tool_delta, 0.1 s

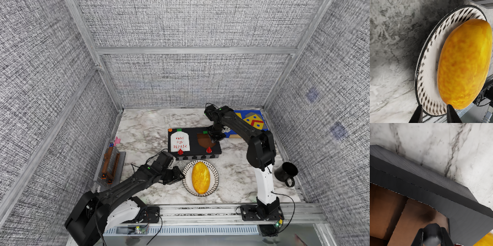R 175 776 501, -1 100 1, 50 1 -87, 20. L -19 807 287, 62 77 13, 76 -64 11, 27. Camera 889, 0 77 63, 100 0 0

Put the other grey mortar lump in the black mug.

R502502458501500499480 L549558512535518500501
